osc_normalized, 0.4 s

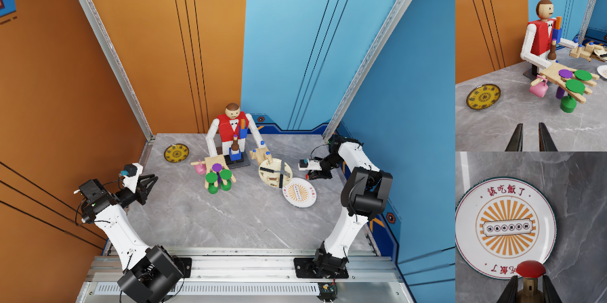R 372 -344 107, 5 33 -94, 100 -4 4, 25. L 250 339 286, 80 -55 -24, -57 -82 -1, 17. Camera -123 55 885, 64 1 -77, 0 -100 -1

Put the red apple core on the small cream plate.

[0.000, 0.000, 0.000, -0.004, -0.003, 0.006, 1.00, 0.000, 0.000, 0.000, 0.000, 0.000, 0.000, 0.66]
